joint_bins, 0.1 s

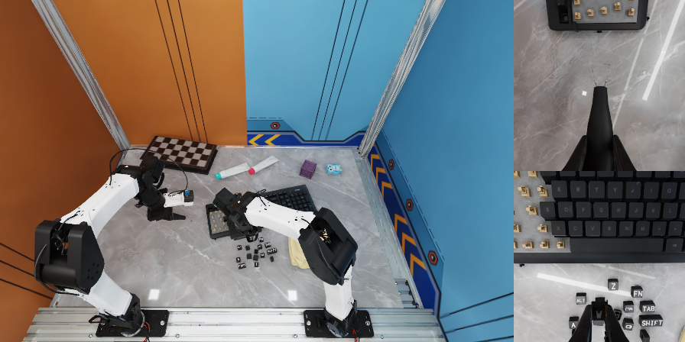R joints 51 109 82 -52 9 35, 269 -18 71, 22 2 -97, 25 -97 3, 14. L joints -7 93 75 -65 9 68, 307 238 121, 6 -17 -98, -97 -23 -2, 23. Camera -124 -59 885, 64 0 -77, 0 -100 0

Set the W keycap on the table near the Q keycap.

130 119 116 130 129 130 28 128 128 128 128 128 128 0
